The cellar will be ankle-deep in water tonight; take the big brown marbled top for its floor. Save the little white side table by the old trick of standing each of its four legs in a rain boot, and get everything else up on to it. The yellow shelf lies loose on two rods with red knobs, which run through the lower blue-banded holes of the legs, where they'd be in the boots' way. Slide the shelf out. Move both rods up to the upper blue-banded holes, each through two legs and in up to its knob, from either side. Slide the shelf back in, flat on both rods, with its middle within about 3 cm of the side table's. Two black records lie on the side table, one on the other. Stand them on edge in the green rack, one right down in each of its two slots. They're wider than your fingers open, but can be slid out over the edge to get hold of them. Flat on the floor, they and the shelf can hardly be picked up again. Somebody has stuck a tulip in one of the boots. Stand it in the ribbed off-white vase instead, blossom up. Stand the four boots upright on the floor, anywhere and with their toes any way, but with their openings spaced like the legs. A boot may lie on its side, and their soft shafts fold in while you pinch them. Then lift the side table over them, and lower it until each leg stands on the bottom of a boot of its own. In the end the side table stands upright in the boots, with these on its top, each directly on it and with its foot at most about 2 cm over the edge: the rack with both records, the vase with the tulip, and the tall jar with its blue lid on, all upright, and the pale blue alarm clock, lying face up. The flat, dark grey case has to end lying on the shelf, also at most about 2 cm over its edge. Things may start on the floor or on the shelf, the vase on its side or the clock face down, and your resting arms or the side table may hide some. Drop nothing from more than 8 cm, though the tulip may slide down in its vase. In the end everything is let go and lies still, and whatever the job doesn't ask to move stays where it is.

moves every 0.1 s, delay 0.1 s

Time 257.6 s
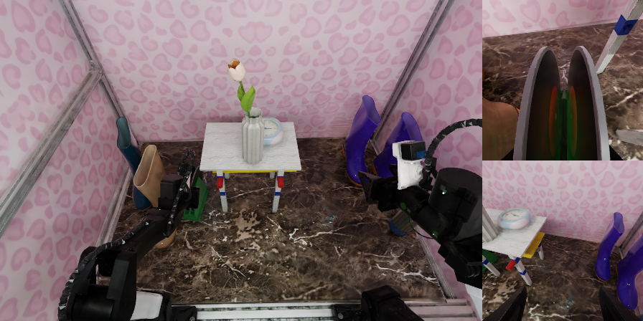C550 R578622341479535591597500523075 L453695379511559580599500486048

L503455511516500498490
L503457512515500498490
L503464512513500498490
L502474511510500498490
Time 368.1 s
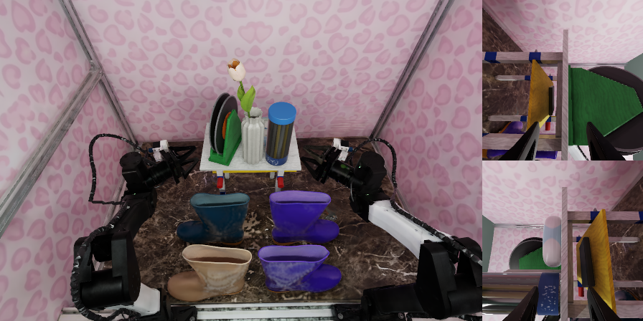C550 R547650381422500562500600500051 L464652383580501560500400501051

L501498498
L500500499
hold
hold
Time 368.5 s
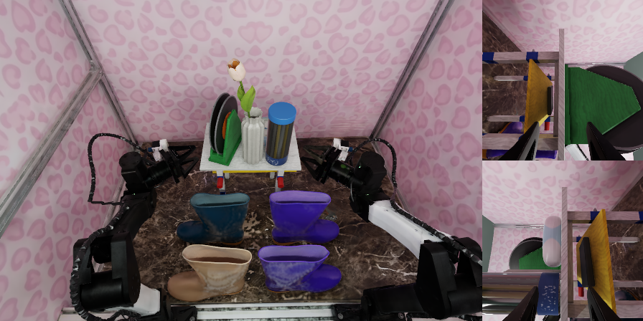C550 R547650381422500562500600500051 L464651383580500561500400500051

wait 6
R497500505 L505502504
R493499511501502500500 L509502508500499500500
R489498514 L513502511
R487491515503502500500 L513504514
R484484513505501500500 L511506516
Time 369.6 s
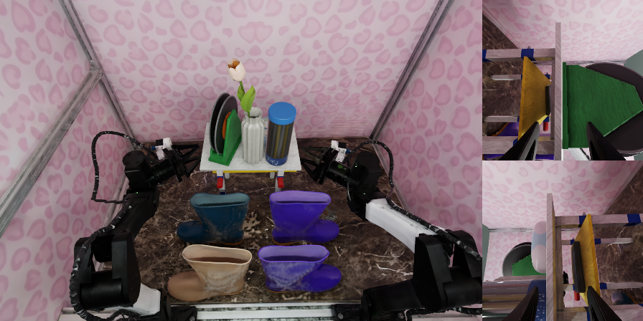C550 R546655384422503563500600495051 L468650383581500559500400499051

R484482513506500500500 L510506516
R484485513505500500500 L510505516
R483487513504500501500 L510505516
R487487508505500501500 L510506515
